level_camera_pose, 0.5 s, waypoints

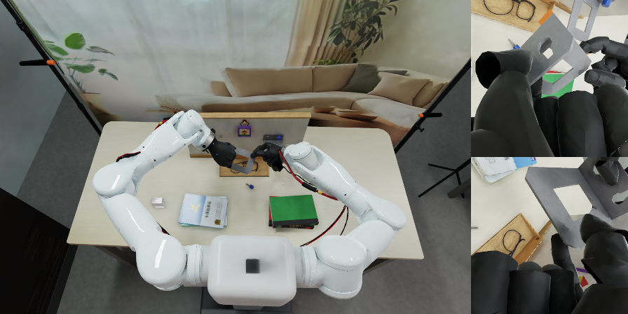R 51 1002 618, -100 6 7, -9 -87 -48, 27, tips -8 -136 190, -5 -168 190, -20 -127 109, -5 -129 101, 11 -124 92. L -56 991 607, 3 95 32, 94 8 -34, 1, tips -13 134 182, -20 145 177, -34 122 110, -15 126 104, -3 128 97. Camera 1277, -2 85 52, 100 2 0
R513751404400506507491413452027t500500500i500500500m500500500r500500500l500500500 L486748402503595532594508466001t500500500i500500500m500500500r500500500l500500500

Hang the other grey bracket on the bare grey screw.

R510750405400506507491413452018t502498499i501501500 L486748402503595531594508466000
